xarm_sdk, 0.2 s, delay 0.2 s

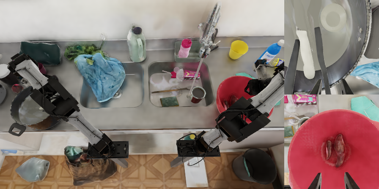R 215 -445 363, 36 0 -93, -2 -100 -1, 37. L 273 529 280, 3 8 -100, 96 -27 1, 31. Camera -152 44 1037, 47 1 -89, -2 -100 -2
right.set_servo_cartesian([215.1, -445.1, 362.9, -179.3, -21.0, -1.6])
right.set_gripper_position(330)
left.set_servo_cartesian([273.3, 528.9, 279.8, 179.6, -4.7, 74.6])
left.set_gripper_position(283)

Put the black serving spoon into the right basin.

right.set_servo_cartesian([215.1, -445.0, 362.7, -179.4, -21.0, -1.5])
right.set_gripper_position(328)
left.set_servo_cartesian([264.8, 554.9, 277.1, 180.2, -5.4, 81.7])
left.set_gripper_position(288)
